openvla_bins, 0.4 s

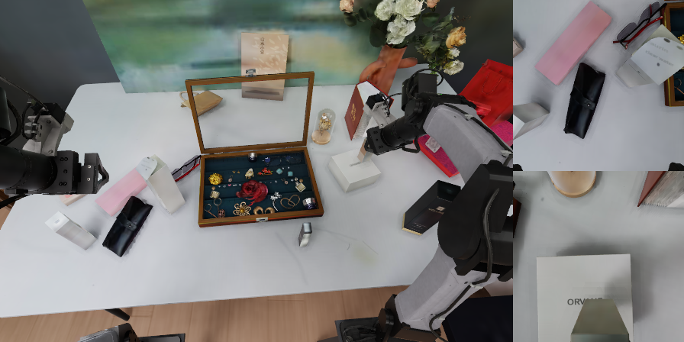R 321 -71 719, -12 17 98, 95 -27 16, 22. L -333 13 482, -1 12 99, 100 -5 1, 92. Camera 696, -2 -58 -82

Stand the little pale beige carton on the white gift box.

130 127 136 128 127 128 32 128 128 128 128 128 128 255
